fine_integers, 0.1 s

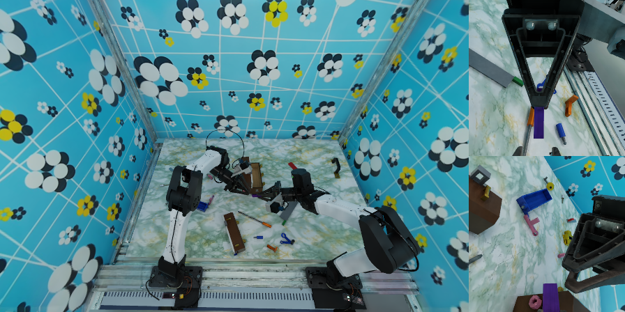R 277 -33 150, 14 93 -34, 56 21 80, 10. L 300 23 151, -47 -82 -33, -83 29 47, 19. Camera -118 69 883, 64 1 -77, 1 -100 -1
27738,-3320,14957,-8210,-22577,-16455,1034,29957,2308,15094,13570,-13610,3517,1944

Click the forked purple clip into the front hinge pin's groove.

27741,-3316,14964,-8208,-22578,-16457,0,29959,2334,15054,13581,-13648,3497,2014
